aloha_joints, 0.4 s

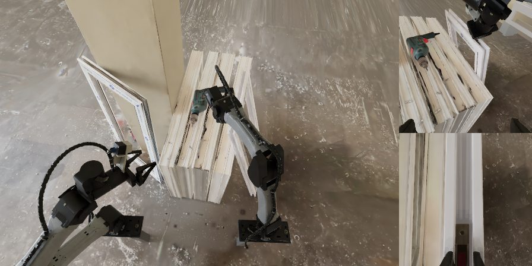R joints 29 119 116 -71 35 31, 443 -175 800, 48 -40 -78, -21 -92 34, 18. L joints -33 28 44 -32 11 -13, 178 154 910, 69 -68 -26, -63 -73 26, 81. Camera -118 -38 1593, 51 1 -86, 3 -100 1
[-0.572, 0.481, 0.774, -0.558, 0.199, -0.221, 0.87, 0.508, 2.075, 2.033, -1.247, 0.620, 0.537, 0.20]

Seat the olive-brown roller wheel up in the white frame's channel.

[-0.572, 0.481, 0.774, -0.558, 0.199, -0.221, 0.88, 0.530, 2.115, 2.179, -1.373, 0.607, 0.543, 0.19]
